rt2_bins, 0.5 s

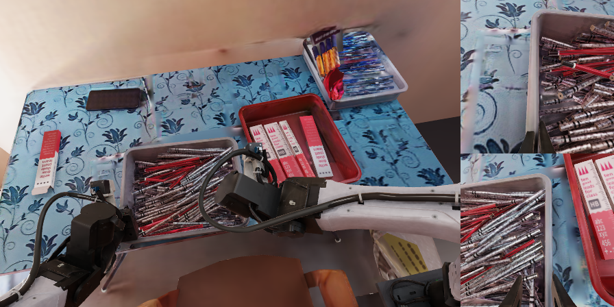R 303 -16 108, 65 12 -75, -5 -98 -20, 29. L 323 271 56, 76 -11 -65, -6 -99 10, 3. Camera 44 63 709, 51 -10 -86, -19 -98 0

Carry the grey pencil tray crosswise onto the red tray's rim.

0 119 128 109 123 134 124 176 127 129 127 130 129 129 255
